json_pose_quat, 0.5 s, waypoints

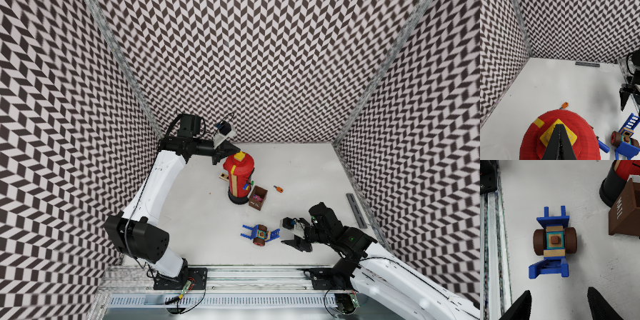R 137 -106 103, 18 70 -69, 97 -25 -1, 57. L 363 82 350, 17 -92 -35, -98 -18 -2, 0. Camera -44 66 797, 63 1 -78, 0 -100 -1
{"right": {"position": [0.137, -0.106, 0.103], "rotation": [0.243, -0.728, -0.561, -0.311], "gripper": 0.057}, "left": {"position": [0.363, 0.082, 0.350], "rotation": [0.361, 0.626, -0.531, 0.443], "gripper": 0.000}}

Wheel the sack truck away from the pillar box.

{"right": {"position": [0.131, -0.095, 0.102], "rotation": [0.236, -0.731, -0.564, -0.305], "gripper": 0.058}, "left": {"rotation": [0.361, 0.625, -0.531, 0.443]}}
